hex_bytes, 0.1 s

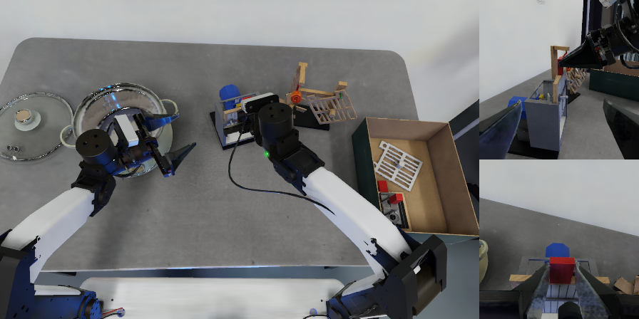R 58 615 435, -29 41 86, 94 -1 33, 24. L -93 620 359, 86 3 51, 51 -1 -86, 83. Camera 852, 5 90 43, 100 -6 0

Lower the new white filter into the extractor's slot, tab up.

7CC801814800800800FFF8008008008008008000A2
